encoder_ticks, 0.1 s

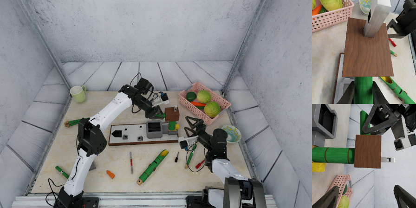R joints -6 67 17 44 -43 -94, 325 -223 196, 79 60 -8, 7 4 100, 83. L joints -35 137 138 -66 41 37, 383 -96 187, -11 -72 -68, -97 -6 22, 25. Camera -127 -64 881, 65 0 -76, -1 -100 0
1983,2806,2237,2548,1553,982,83,1654,3607,3617,1301,2509,2465,25

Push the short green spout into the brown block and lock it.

1983,2806,2237,2548,1553,982,82,1654,3614,3637,1278,2509,2462,15
